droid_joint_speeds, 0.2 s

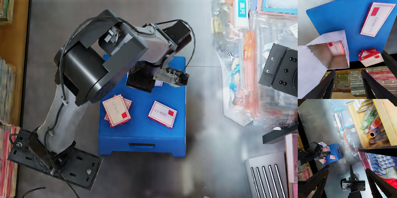R joints 15 78 100 -85 7 14, 277 -175 783, 46 0 -89, -1 -100 0, 92. L joints -26 122 60 -34 -10 56, 287 129 389, -1 21 -98, -99 -12 -1, 63. Camera -9 0 1459, 22 7 -97, 34 -94 1

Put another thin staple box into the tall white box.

[0.00, 0.00, 0.00, 0.00, 0.00, 0.00, 0.00, -0.56, -0.44, -0.94, 0.59, -0.47, 0.62, 0.30]
